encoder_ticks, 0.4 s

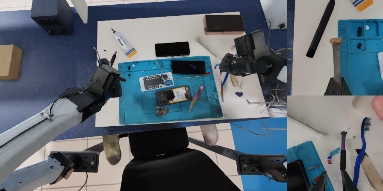R joints 23 114 79 -34 13 40, 428 -263 51, 41 -8 -91, -32 -95 -7, 27. L joints -32 93 52 -22 -13 -35, 328 238 57, 49 -4 -87, 8 -99 9, 12. Camera 160 100 608, 22 1 -98, 1 -100 -1
2307,3342,2946,1659,2199,2498,27,1681,3103,2634,1797,1899,1649,12

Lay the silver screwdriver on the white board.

2307,3343,2946,1659,2199,2498,27,1691,3100,2615,1791,1891,1661,0
